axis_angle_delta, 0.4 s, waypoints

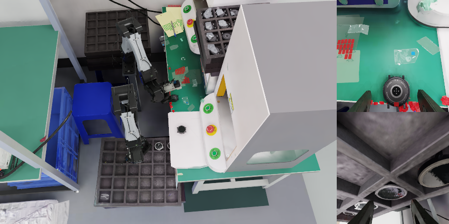R 70 -363 -76, 24 24 -94, -66 75 2, 53. L 243 -122 39, 69 5 -72, 5 -100 -2, 66. Camera 152 -873 1353, 4 44 -90, 100 -8 0

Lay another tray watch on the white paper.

right position: 0.6 0.5 -0.9; rotation: 0.65 -0.69 0.32 1.3; gripper: 5.3
left position: 0.2 -0.3 -1.7; rotation: 0.02 0.55 0.83 0.1; gripper: 6.6
